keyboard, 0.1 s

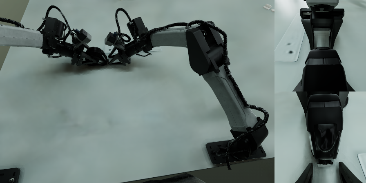R -85 548 548, -84 54 -11, -13 1 99, 43. L -160 527 538, 90 43 12, 14 -2 -99, 45. Camera 566, 6 83 56, 100 -7 0

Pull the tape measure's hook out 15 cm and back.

R> f1 x1 L> x45
